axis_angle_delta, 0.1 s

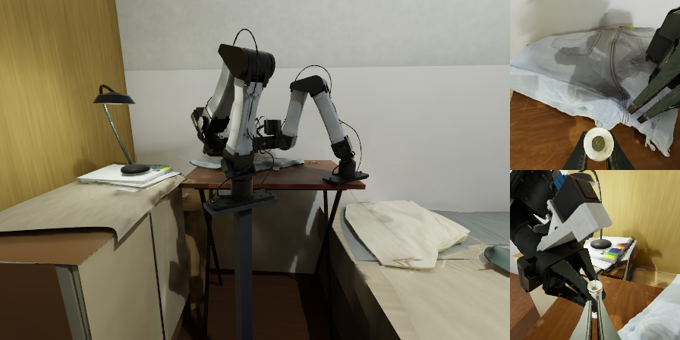R 301 110 121, 18 98 -3, 98 -18 -3, 7. L 307 153 90, 61 -60 -52, -70 -72 2, 19. Camera -584 529 262, 84 -49 -24, -51 -86 0

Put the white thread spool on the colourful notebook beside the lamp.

right position: -0.1 -0.3 1.2; rotation: 0.41 -0.87 0.29 1.8; gripper: 0.7
left position: 0.0 0.0 0.0; rotation: -0.69 -0.08 -0.72 0.1; gripper: 1.2
